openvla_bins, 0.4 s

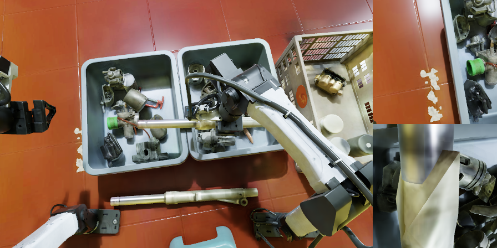R 103 -7 671, -9 27 96, -2 -96 27, 66. L -353 -31 521, 3 -23 97, 100 2 -3, 91. Camera 784, -1 -27 -96

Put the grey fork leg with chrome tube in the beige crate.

128 128 128 128 128 128 183 128 128 128 128 128 128 254
